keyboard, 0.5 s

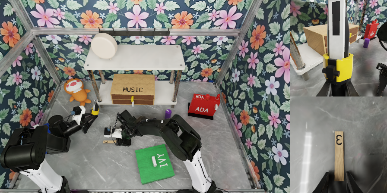R -146 869 406, -58 82 -2, -2 0 100, 29. L -262 741 492, 75 9 66, 66 0 -75, 21. Camera 883, 1 76 65, 100 -1 0

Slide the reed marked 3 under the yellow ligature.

R> a1 r1 s1 x1 L> x11
